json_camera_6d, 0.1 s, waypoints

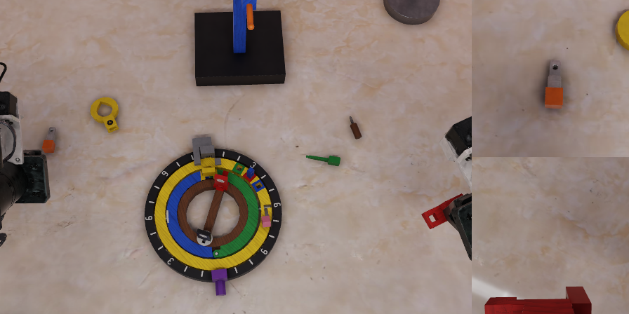R 279 66 703, -18 0 98, 90 -40 16, 25. L -302 8 829, -1 -27 96, 100 -1 0, 28. Camera 845, 0 -39 -92
{"right": {"position": [0.279, 0.066, 0.703], "rotation": [-0.389, -0.918, -0.074, 0.904, -0.396, 0.164], "gripper": 0.025}, "left": {"position": [-0.302, 0.008, 0.829], "rotation": [-0.004, -0.963, -0.270, 1.000, -0.005, 0.005], "gripper": 0.028}}

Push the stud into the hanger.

{"right": {"position": [0.280, 0.066, 0.703], "rotation": [-0.387, -0.919, -0.073, 0.904, -0.394, 0.164], "gripper": 0.015}, "left": {"position": [-0.303, 0.001, 0.845], "rotation": [-0.008, -0.965, -0.264, 1.000, -0.007, -0.006], "gripper": 0.028}}
